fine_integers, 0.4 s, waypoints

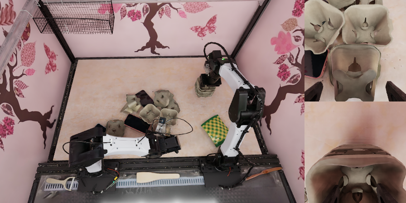R 427 -296 105, 22 -1 -98, 1 -100 1, 53. L 149 -9 70, 62 -15 -77, -25 -97 -1, 92. Camera -126 47 917, 49 -2 -87, -4 -100 0
42745,-29636,10473,31155,98,3459,5282,14929,-854,7006,28670,-3661,10274,9223

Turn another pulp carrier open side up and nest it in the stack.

43145,-29650,9472,31081,-3,3614,6564,15267,-1232,5997,28678,-3786,9835,8704
